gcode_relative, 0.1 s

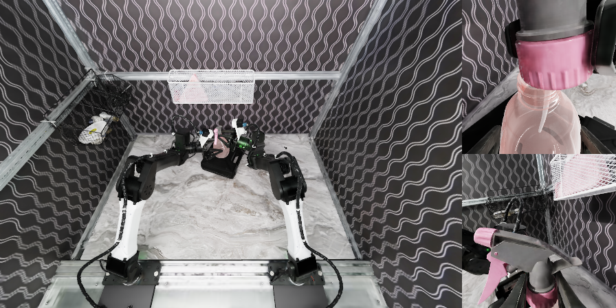R 531 -11 219, 31 93 18, 95 -28 -16, 30. L 537 4 135, 28 -95 -17, -96 -28 -2, 78. Camera -56 -62 799, 63 0 -78, 0 -100 0

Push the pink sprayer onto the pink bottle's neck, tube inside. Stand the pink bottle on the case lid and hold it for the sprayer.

T1 G91 G1 X-0.5 Y-0.1 Z0.1 A-0.5 B-2.6 C0.3 S11.6
T2 G91 G1 X0.1 Y0.3 Z0.0 A0.0 B0.0 C0.0 S54.9
